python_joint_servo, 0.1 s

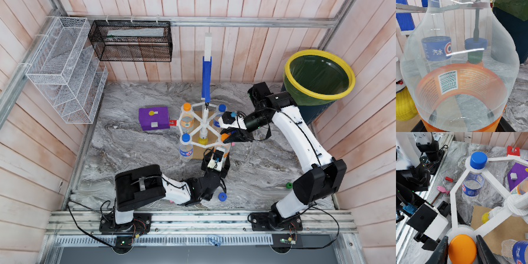R joints 19 93 94 -82 -50 -78, 248 -85 265, -15 76 -63, 98 19 0, 29. L joints -74 109 43 56 -52 -6, 244 -80 138, 92 -37 -10, -37 -93 -2, 56. Camera -130 20 947, 50 -1 -86, -1 -100 1
right.servo_j([0.335, 1.626, 1.637, -1.432, -0.873, -1.369])
right.gripper.move(0.029)
left.servo_j([-1.290, 1.902, 0.758, 0.975, -0.907, -0.110])
left.gripper.move(0.056)

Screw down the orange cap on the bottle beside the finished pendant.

right.servo_j([0.337, 1.643, 1.726, -1.503, -0.871, -1.369])
right.gripper.move(0.023)
left.servo_j([-1.288, 1.895, 0.755, 0.979, -0.900, -0.103])
left.gripper.move(0.016)
